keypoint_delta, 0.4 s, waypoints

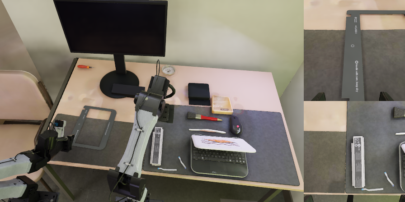R 11 771 561, 4 88 46, 99 1 -11, 92. L -410 1001 605, 16 53 83, 98 -1 -18, 57. Camera 1076, 0 77 63, 100 0 0

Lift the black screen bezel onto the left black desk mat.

L504556521495507496504505495
